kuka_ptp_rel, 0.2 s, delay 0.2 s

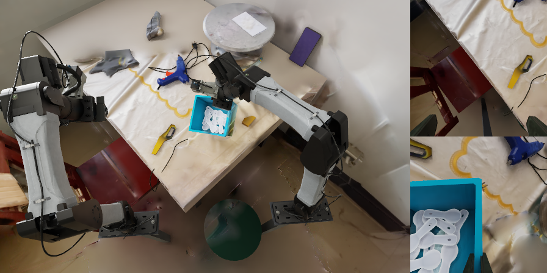R joints 37 107 100 -52 4 -40, 385 -34 205, 47 26 -84, 87 -30 39, 7. L joints 12 77 100 -84 6 11, 279 354 316, 48 0 -88, -1 -100 -1, 92. Camera -121 28 870, 47 -1 -88, -7 -100 -2

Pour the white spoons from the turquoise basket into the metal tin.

R: PTP_REL {A1 -0.74, A2 2.74, A3 3.68, A4 -0.86, A5 4.38, A6 -7.00}
R: GRIP(0.0)
L: GRIP(92.2)
